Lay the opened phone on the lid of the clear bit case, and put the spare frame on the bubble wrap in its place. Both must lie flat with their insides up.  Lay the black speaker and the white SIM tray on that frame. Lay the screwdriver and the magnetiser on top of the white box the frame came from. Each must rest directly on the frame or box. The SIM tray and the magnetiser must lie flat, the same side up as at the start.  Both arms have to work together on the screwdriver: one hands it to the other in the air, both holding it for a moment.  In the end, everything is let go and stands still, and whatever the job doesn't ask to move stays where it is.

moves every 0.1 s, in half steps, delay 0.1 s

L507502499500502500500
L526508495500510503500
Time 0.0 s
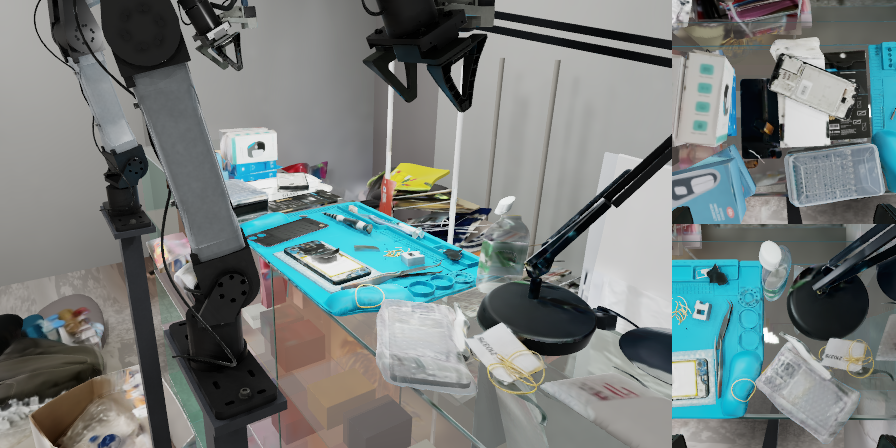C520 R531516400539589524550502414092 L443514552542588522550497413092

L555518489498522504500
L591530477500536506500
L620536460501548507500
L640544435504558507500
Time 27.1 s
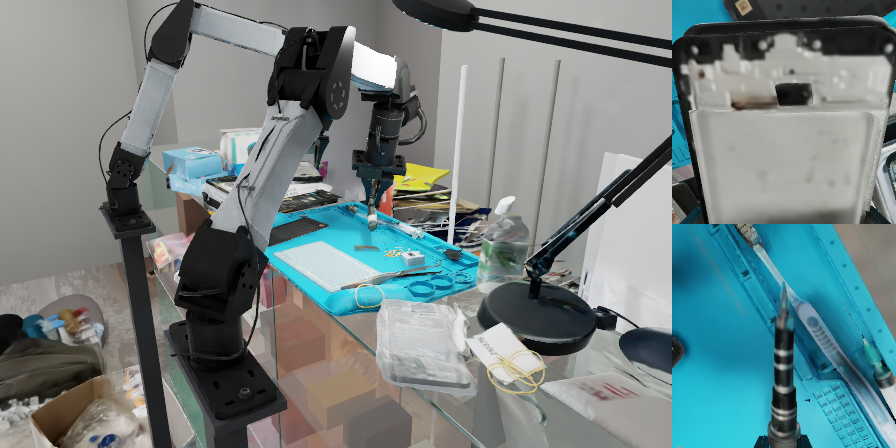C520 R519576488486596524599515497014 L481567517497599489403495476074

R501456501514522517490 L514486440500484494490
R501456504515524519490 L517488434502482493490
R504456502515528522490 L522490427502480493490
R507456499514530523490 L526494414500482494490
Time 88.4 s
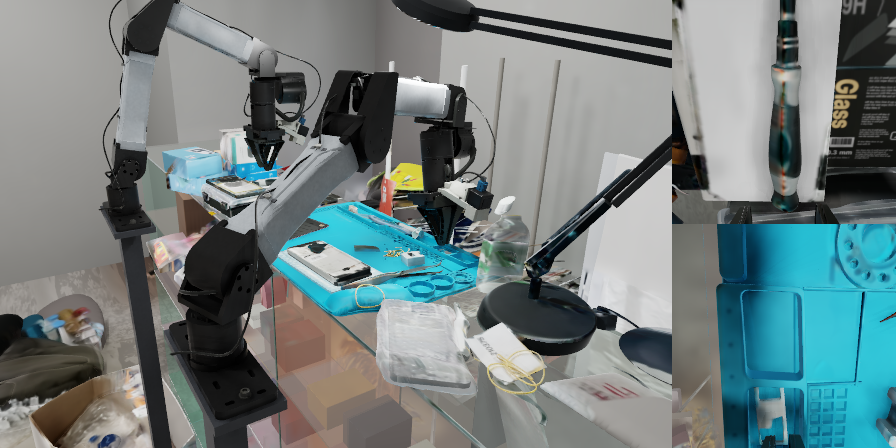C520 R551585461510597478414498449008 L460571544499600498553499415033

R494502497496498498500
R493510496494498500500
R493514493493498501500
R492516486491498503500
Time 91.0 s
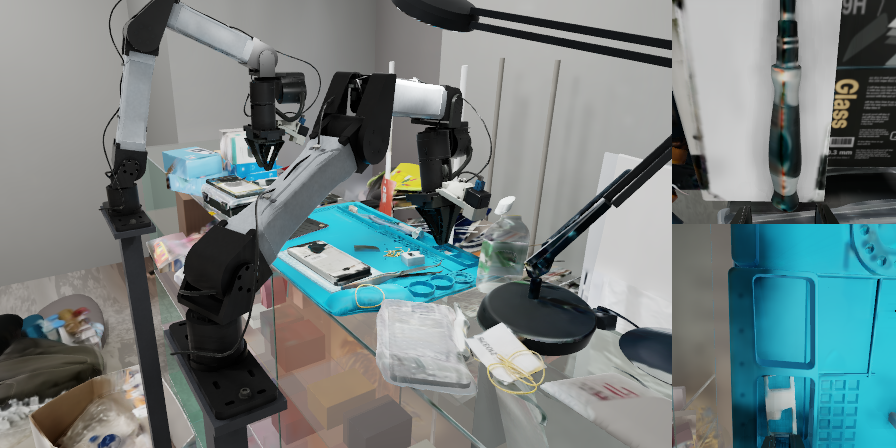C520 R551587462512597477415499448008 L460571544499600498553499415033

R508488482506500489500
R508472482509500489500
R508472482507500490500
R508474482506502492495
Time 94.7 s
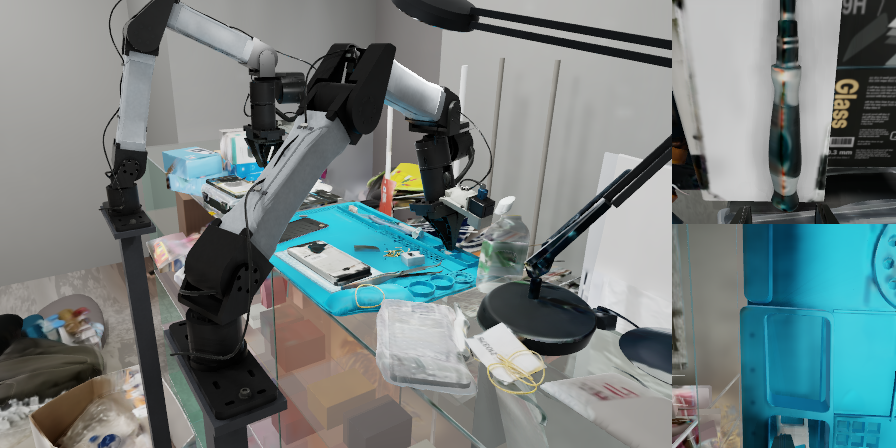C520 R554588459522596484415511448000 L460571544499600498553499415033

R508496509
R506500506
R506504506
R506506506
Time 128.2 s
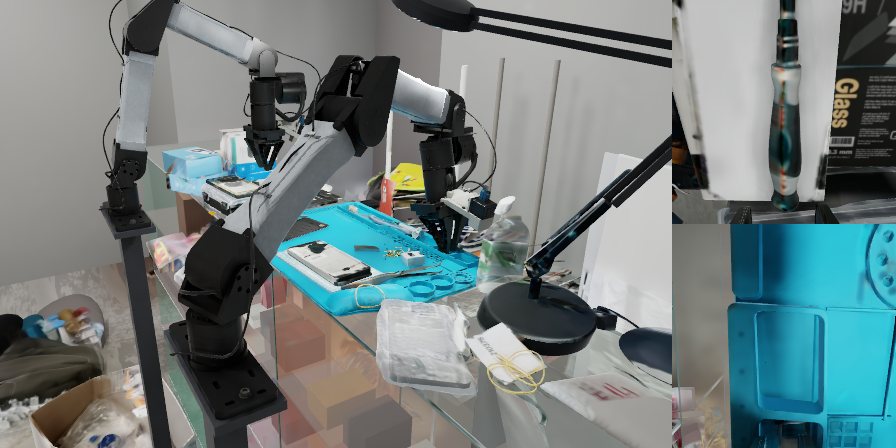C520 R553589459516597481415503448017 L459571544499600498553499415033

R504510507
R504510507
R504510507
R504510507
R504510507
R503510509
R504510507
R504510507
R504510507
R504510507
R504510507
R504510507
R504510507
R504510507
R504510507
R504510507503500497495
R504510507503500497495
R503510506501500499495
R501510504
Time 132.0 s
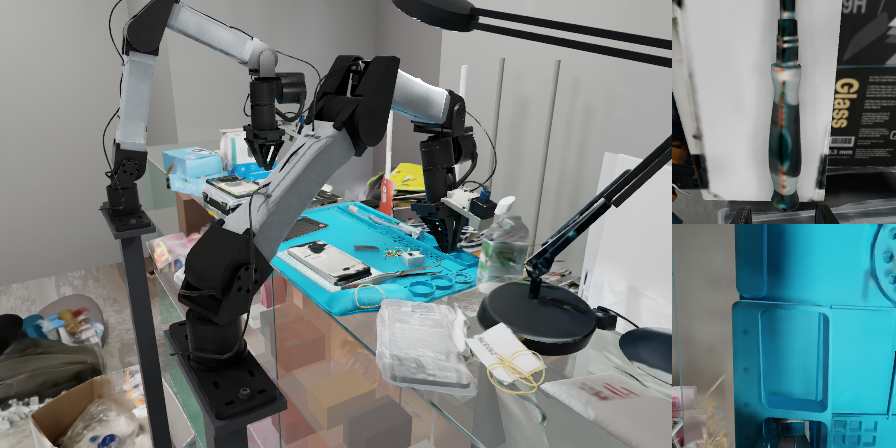C520 R553589459515597481415503448017 L459571544499600498553499415033

R504510507
R504510504
R504510504
R503510506
R504510507
R503510506
R504510507
R504510504
R504510507
R504510504
R504510507
R503510506
R503510506
R504510504
R506510506
R503510506
R503510506501500499495
R504510504501500499495
R503510506501500499494
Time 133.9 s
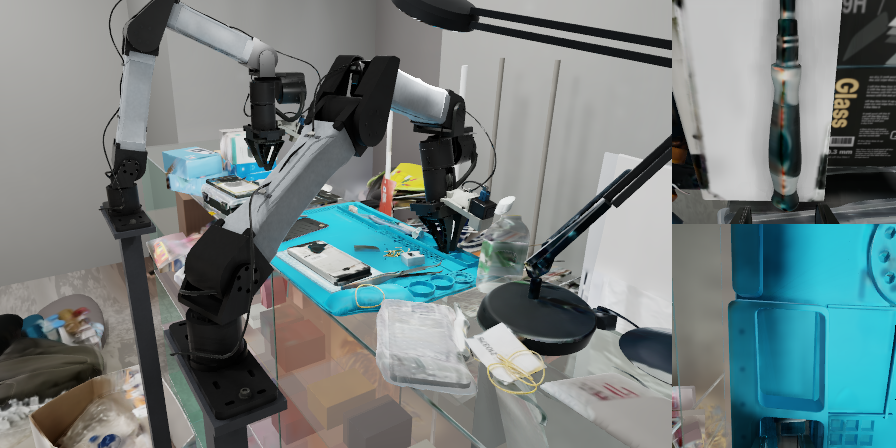C520 R553589460516597481415504448014 L459571544499600498553499415033

R501510504
R500510503
R500510503
R499510501
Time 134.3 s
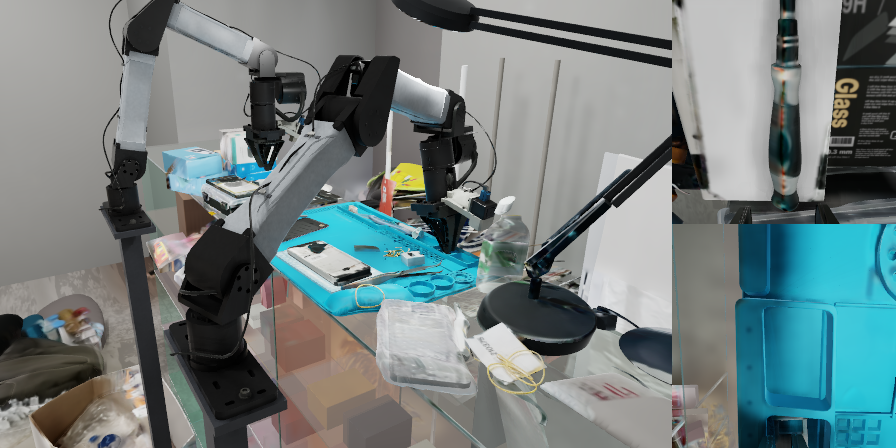C520 R553589460516597482415504448010 L459571544499600498553499415033

R500510503
R500510500
R499510501
R499510501
R499510501
R500510500
R499510501
R499510501
R499510501
R499510501
R499510501
R499510501
R499510501
R500510500
R499498499
R497486497
R497488497
R499490499
R499490499
R499490499
R499490499
R499490499
R499490499
R499490499
R499490499
R501490499
R501492499
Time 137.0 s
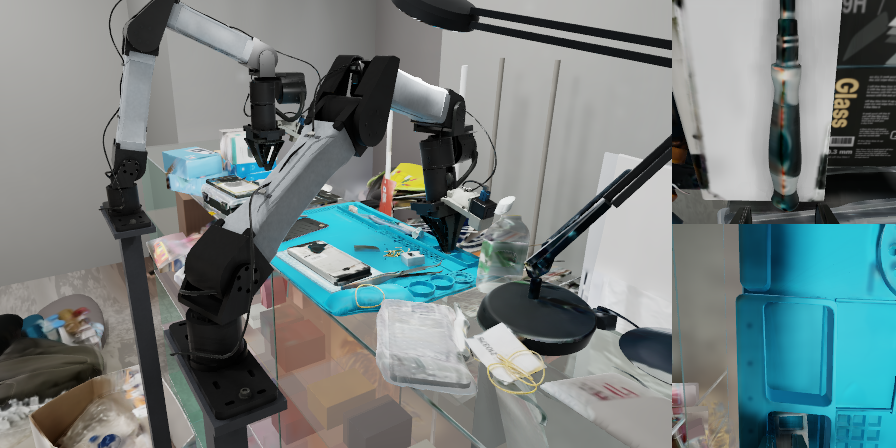C520 R553589460516597483415504448010 L459571544499600498553499415033

R501492499
R501492499
R501494499
R501494499
R501494499
R501494499
R501494499
R501494499
R501496499
R501496499
R501496499
R500496500
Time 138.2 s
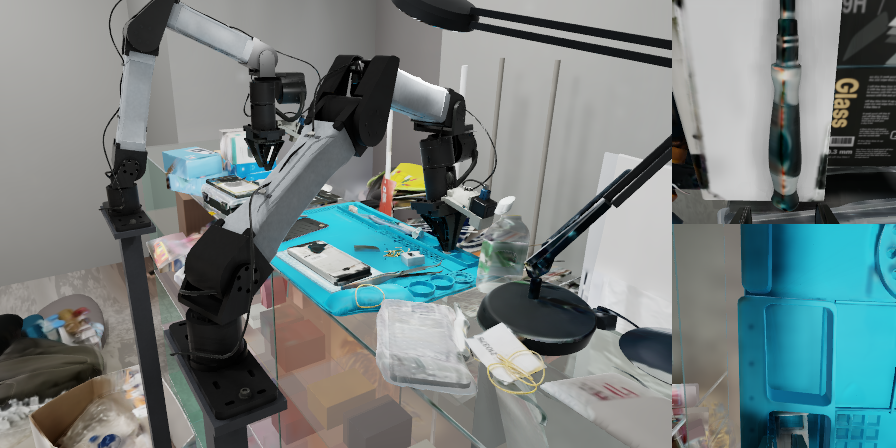C520 R553589460516597482415504448010 L459571544499600498553499415033

R500496500
hold
R500496500501500499507
R500496500501500499507
hold
R501496501
R501496501
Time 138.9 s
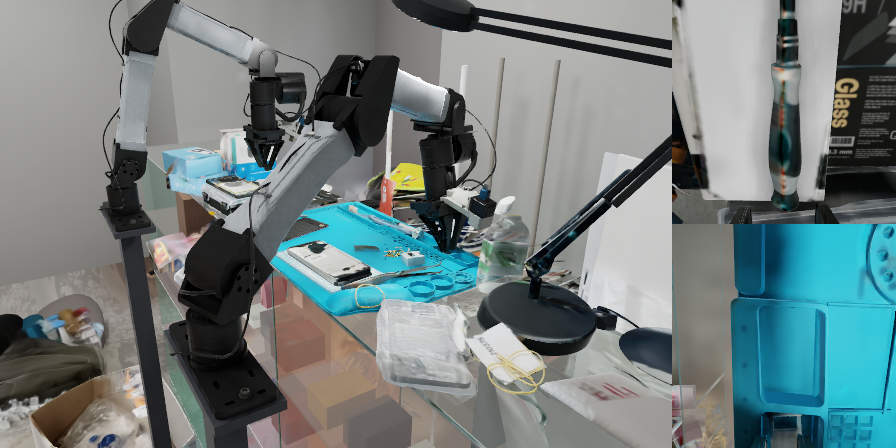C520 R553589460515597481415503448016 L459571544499600498553499415033

R501496501
R499498499
R494498497
R492498494
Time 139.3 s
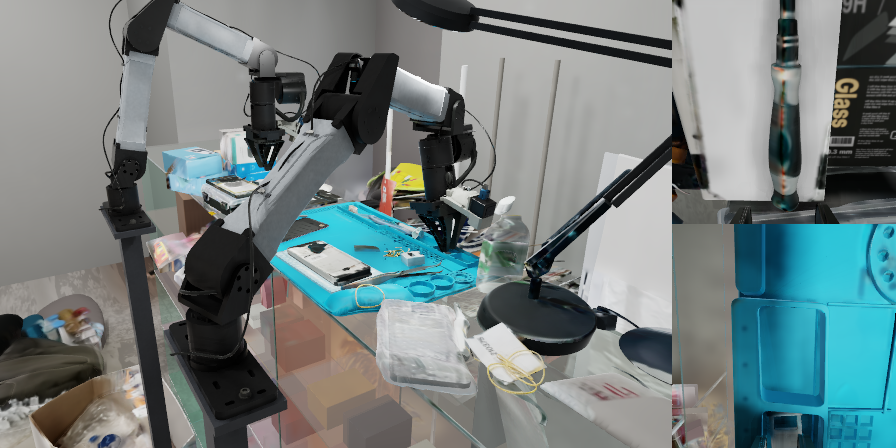C520 R553588460516597483415505448016 L459571544499600498553499415033

R487500493
R489504491
R490508493
R492510494
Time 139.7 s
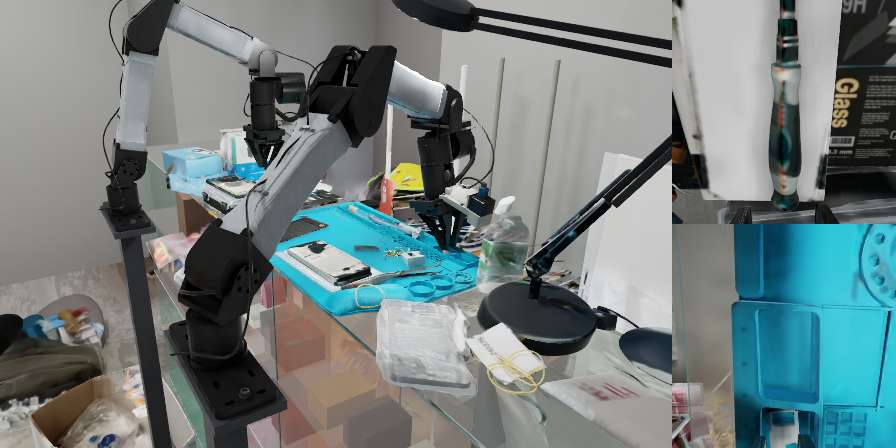C520 R553587459518597483415507448016 L459571544499600498553499415033

R493508496
R493508496
R493508496
R493508496
R494508497
R494508497
R496508498
R496508498
R496506498
R497506497
R497506497
R497506500
R497506500
R497504500
R500506500
R500504500
R499504501
R499504501
R499504501
R500504500
R500504500
R501504501
R503504503
R501508504
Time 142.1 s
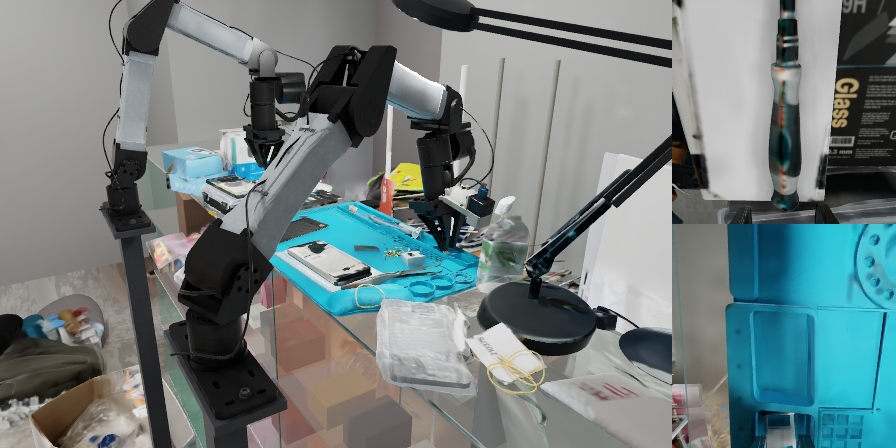C520 R552588459517597483415506448016 L459571544499600498553499415033

R501510504
R501512501
R501516501
R500518503
R499522501
R500524500
R499524499
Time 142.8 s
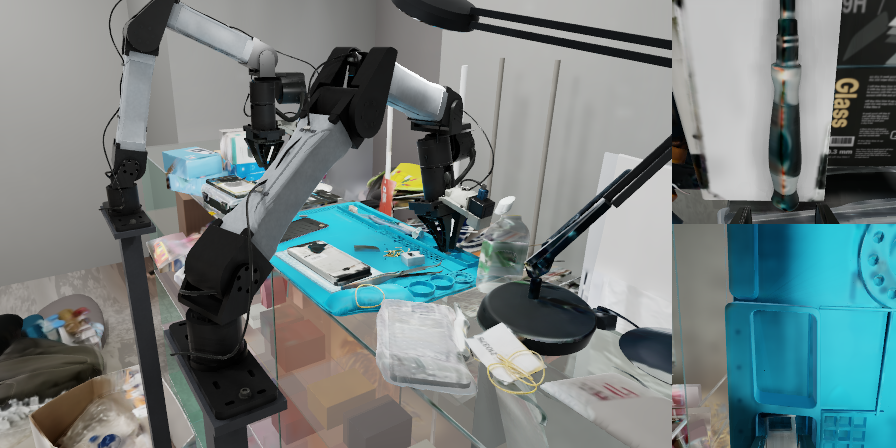C520 R553589459517597483415506448016 L459571544499600498553499415033

R497522497
R497522497
R497518497
R496518496
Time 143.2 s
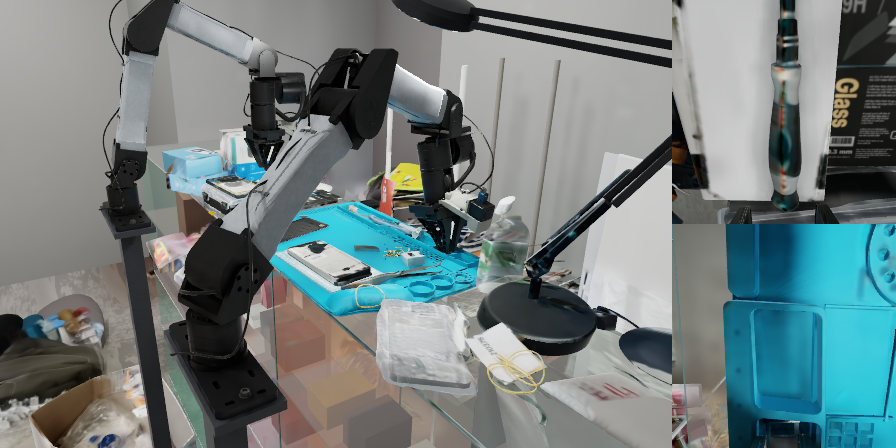C520 R553590459517597483415506448016 L459571544499600498553499415033

R496518496
R496518496
R497516494
R497518494
R496516496
R496516496
R496516496
R496518496
R496516496
R496516496
R496516496
R496518496
R496520496
R496520496497500503495
R496520496497500503495
R496520496497500503494
R496520496497500503495
R496520496497500503495
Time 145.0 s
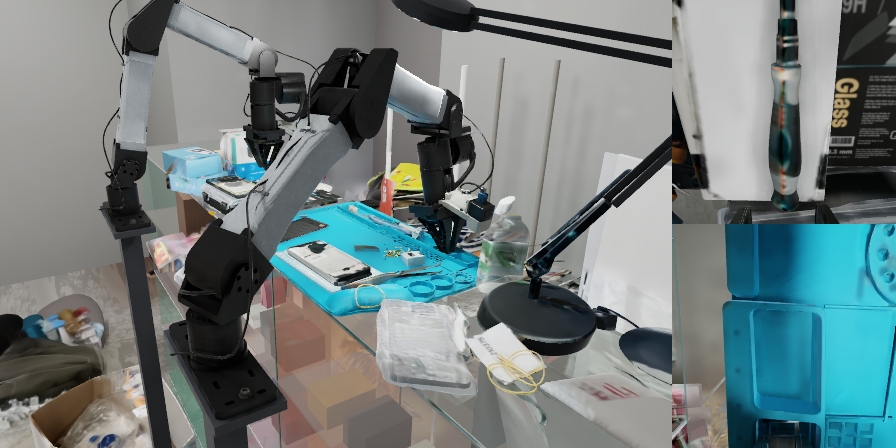C520 R553590459517597483415506448014 L459571544499600498553499415033

R497520494497500503507
R497520497
R496520496
R497520497
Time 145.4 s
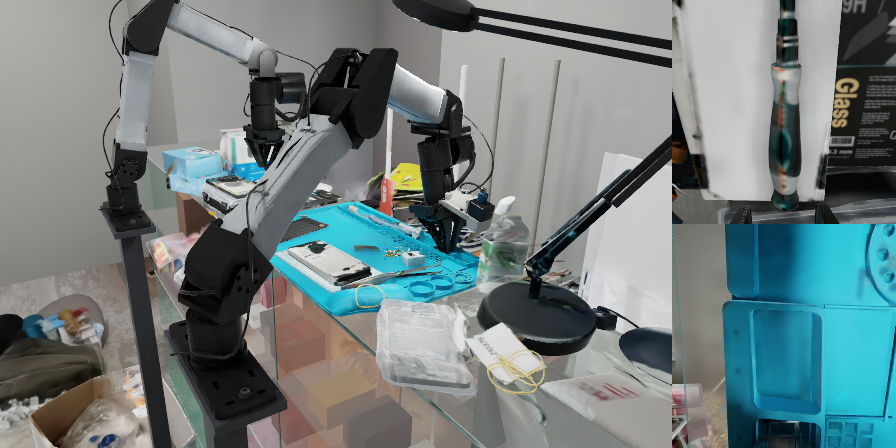C520 R553590459517597483415506448014 L459571544499600498553499415033

R496520496
R496520496
R496520496
R496520496
R496520496
R496520496
R496520496
R496520496
R496520496
R497514497
R499508499
R500504500
R503500503
R503498503
R503496503
R503492506
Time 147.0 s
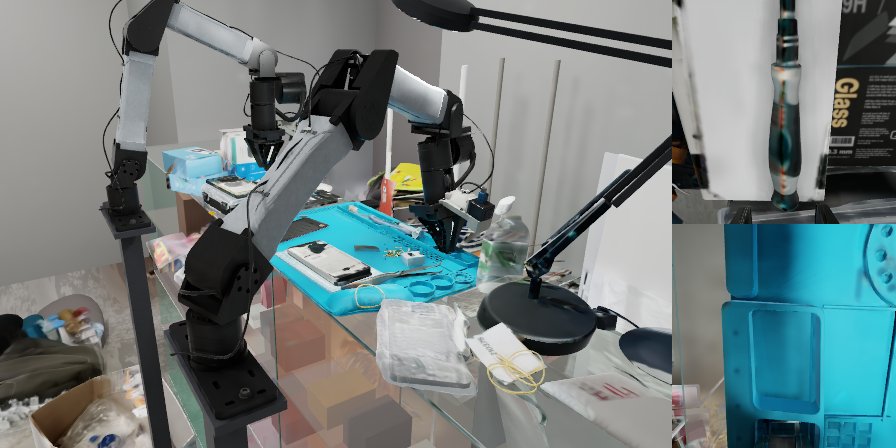C520 R552590459517597482415505448014 L459571544499600498553499415033

R503490506
R504486504
R506484506
R506480506
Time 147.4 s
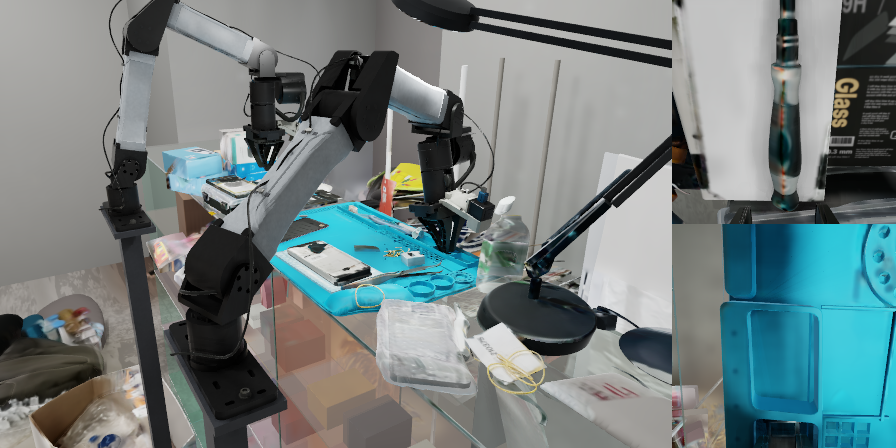C520 R552590459516597482415505448014 L459571544499600498553499415033

R506476506
R506472506
R507470507
R505468509
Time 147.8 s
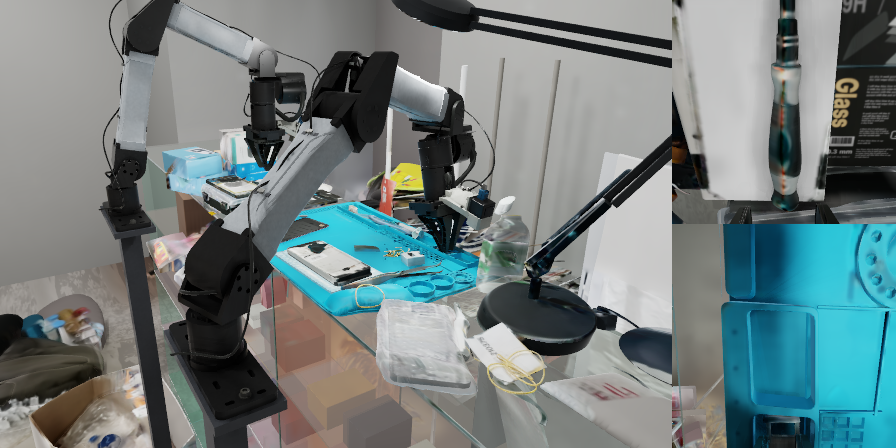C520 R552588459515597481415503448014 L459571544499600498553499415033

R507466507
R508466509504500496500
R510462510506500494500
R511466512506500492500
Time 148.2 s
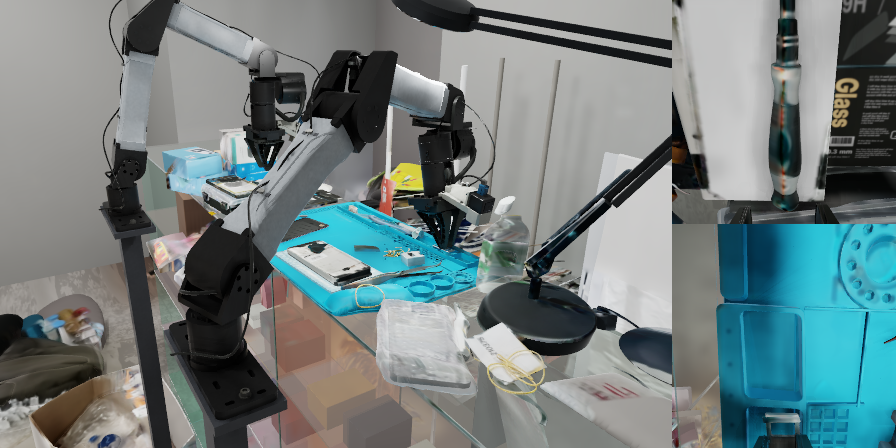C520 R551586458514597480415501448014 L459571544499600498553499415033

R511470512506500492500
R511470512506500492500
R512470510506500492500
R512470510506500492500
R512470510506500492500
R511474509504500493500
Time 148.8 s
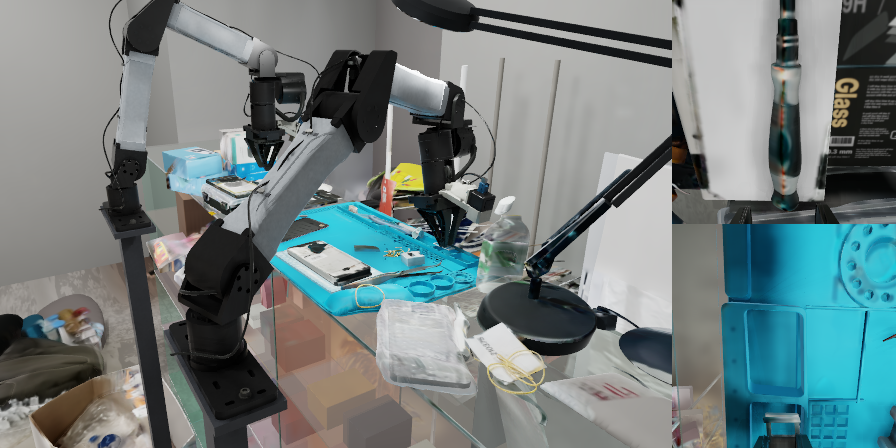C520 R552585458514597480415502448014 L459571544499600498553499415033

R507480504
R506484500
R503488497
R501488499
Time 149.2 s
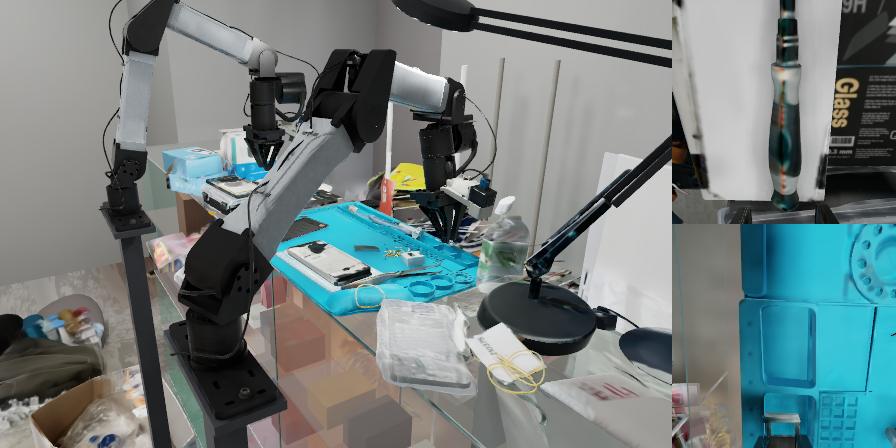C520 R553584459516597482415504448014 L459571544499600498553499415033

R501490499
R501490499
R500492500
hold
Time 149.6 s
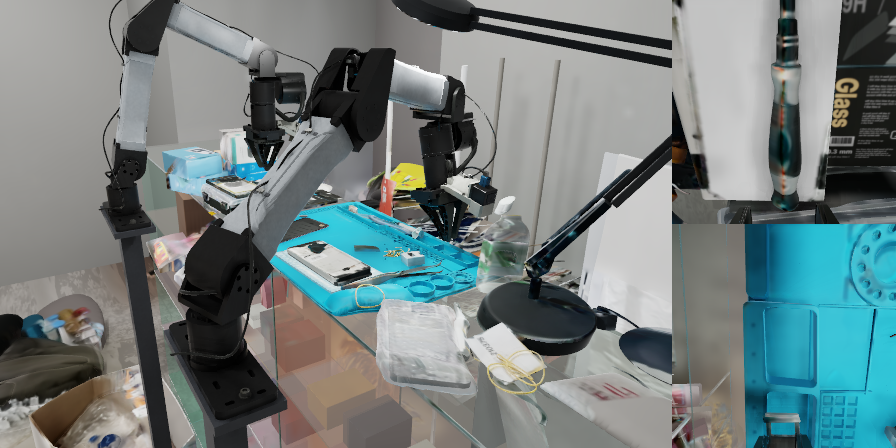C520 R553583459517597482415506448014 L459571544499600498553499415033

hold
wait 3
R493488501
R487472501
R468460498503494500500
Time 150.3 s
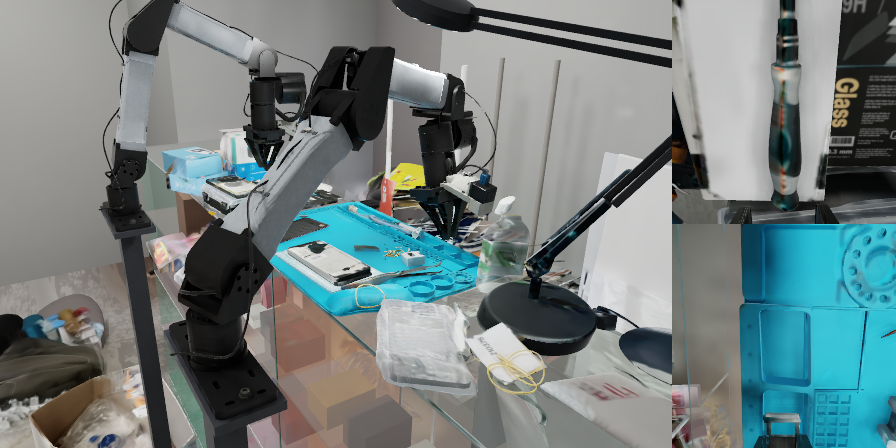C520 R552582458516597481415504448014 L459571544499600498553499415033

R449448499506488497500
R452460496504488499500
R445480492503482500500
R435504479499474501500
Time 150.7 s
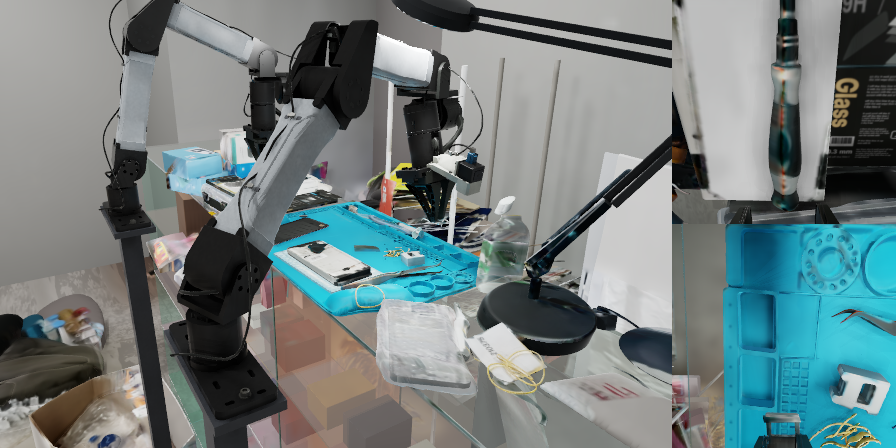C520 R546573458519597484417507445014 L459571544499600498553499415033

R440514475494476506500
R436508476496472504500
R431508474499468501500
R445512477496474504500
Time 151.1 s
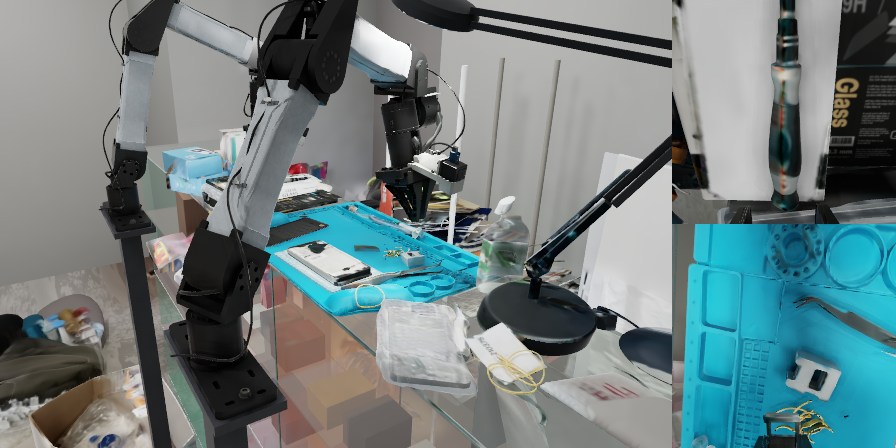C520 R536572454521597487423508436014 L459571544499600498553499415033

R442510480497472503500
R438514479497470503500
R426520471496466504500
R427520476497466503500
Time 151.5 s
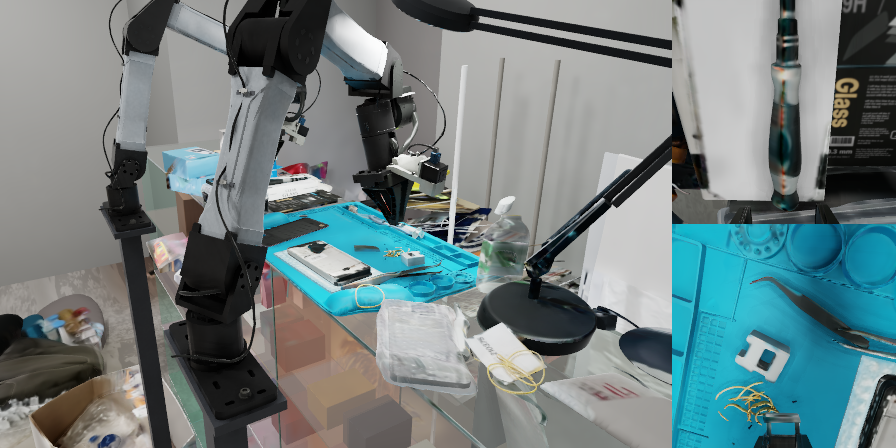C520 R526572450523597490432508427014 L459571544499600498553499415033

R433526476496468504500
R436532476496468504500
R440532480496472504500
R441532479496476504500
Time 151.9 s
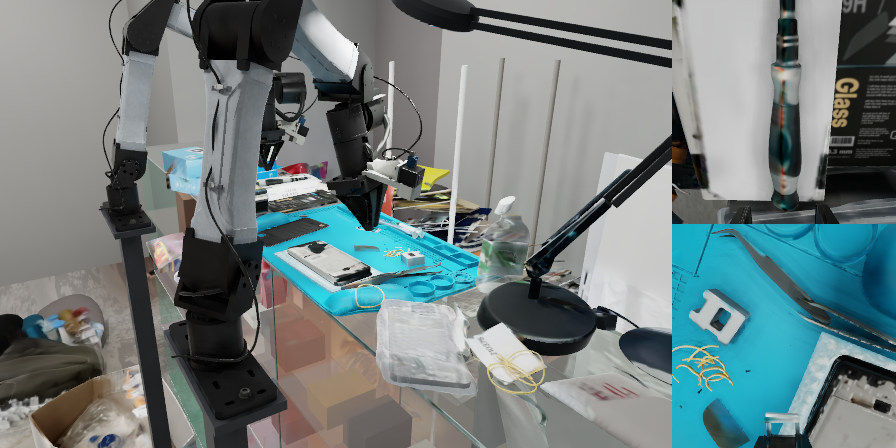C520 R514573446525597494446509417014 L459571544499600498553499415033

R448530480497484506500
R454530480497490506500
R468526486497494506500
R469526491497496506500
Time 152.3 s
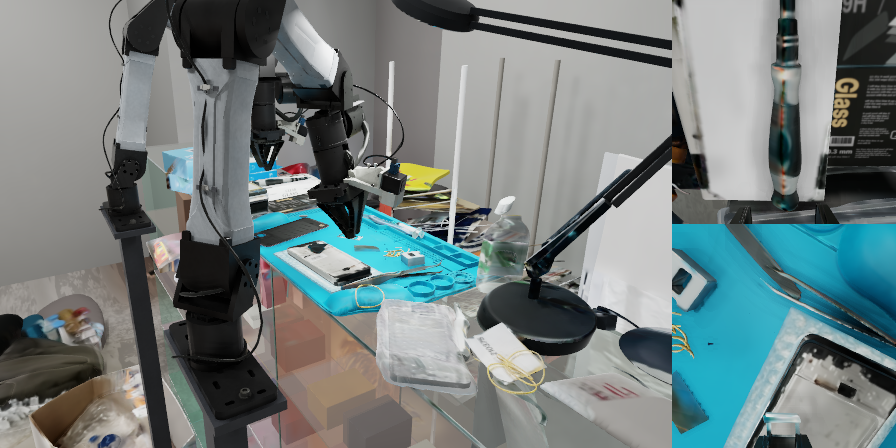C520 R508575443525597495451508413014 L459571544499600498553499415033

R472526491
R471526489
R473524489
R475524491
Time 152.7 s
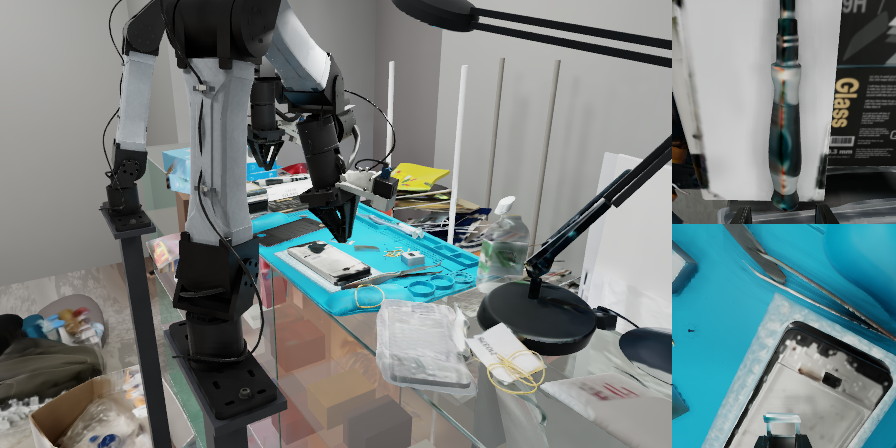C520 R505576442525597495452508413014 L459571544499600498553499415033

R478524491
R479526492
R480526491
R483522491
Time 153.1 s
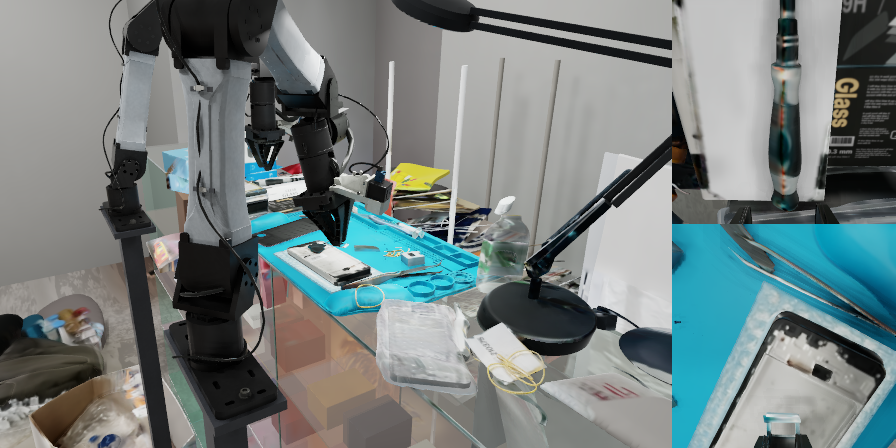C520 R502578442525597495452508413014 L459571544499600498553499415033

R487520493
R490518496
R490518496
R490518496
R490518496
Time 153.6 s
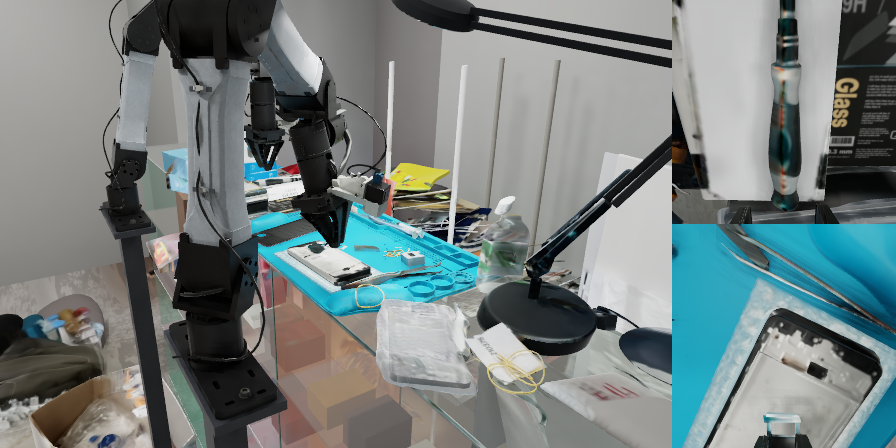C520 R502578441525597495451508413014 L459571544499600498553499415033

R490516496
R493512498
R494510500
R497508500
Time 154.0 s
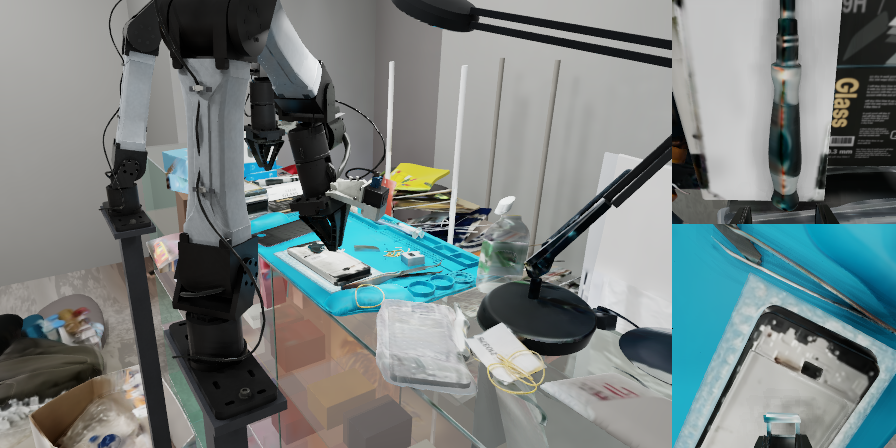C520 R501579441524597495452508413014 L459571544499600498553499415033

R497508500
R499506499
R499506499
R500504497
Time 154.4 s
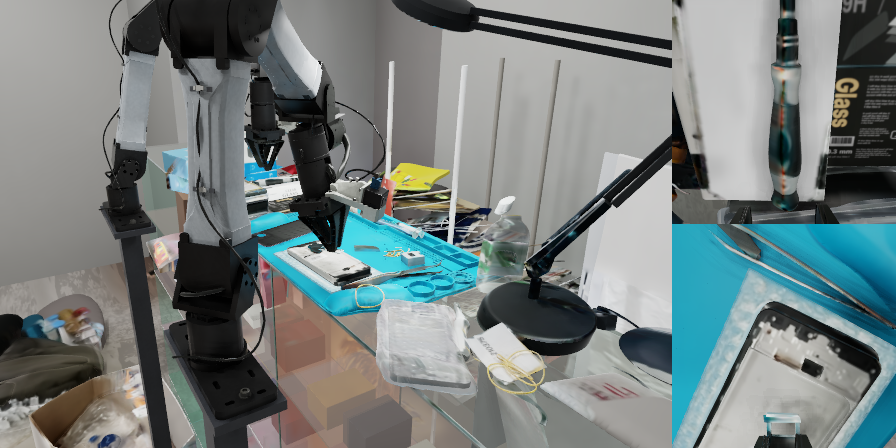C520 R501580441523597495452507413014 L459571544499600498553499415033

hold
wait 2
R500508500
R500516500
R501520499
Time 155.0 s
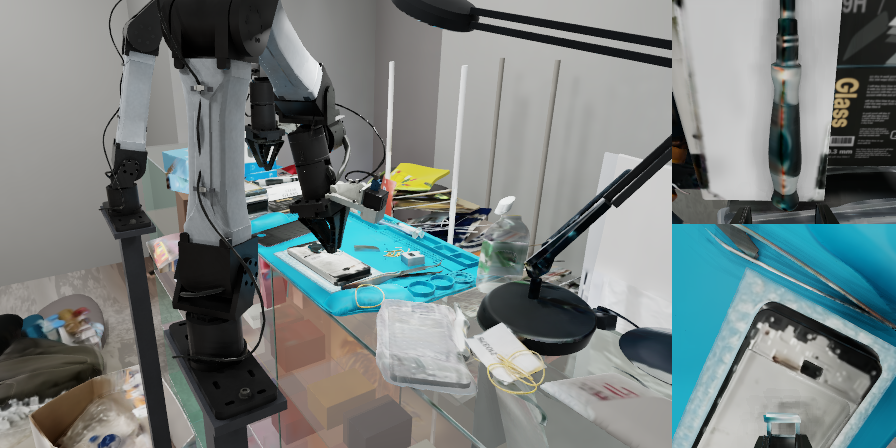C520 R501581441523597495452507413014 L459571544499600498553499415033

R500518497
R500514497
R500512500
R500506500
